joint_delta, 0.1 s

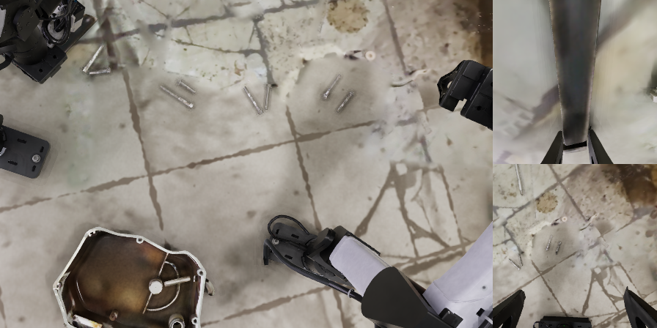R joints -14 78 98 -85 -7 -12, 271 -356 311, 44 2 -90, 0 -100 -2, 92. L joints -12 75 30 -48 0 8, 156 280 16, -3 1 -100, -33 -94 0, 22. Camera -20 -8 874, 16 -14 -98, 32 -93 18

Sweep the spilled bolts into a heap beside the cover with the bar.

L414517510484501469478
